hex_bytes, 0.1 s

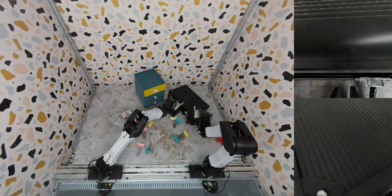R 355 829 499, -3 57 82, 100 1 3, 89. L 247 851 573, 68 60 42, 51 3 -86, 11. Camera 877, 0 77 64, 100 1 0

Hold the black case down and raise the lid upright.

8008008008067F57FF000800800800800800800E38
